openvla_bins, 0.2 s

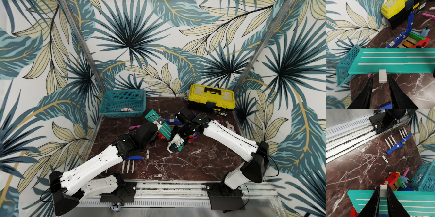R 42 186 724, -58 59 57, -72 -70 -1, 16. L -57 105 716, 22 -26 94, 72 69 2, 34. Camera 893, 2 -63 -78

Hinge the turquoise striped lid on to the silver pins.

128 128 128 128 128 128 0 128 127 131 128 128 128 94
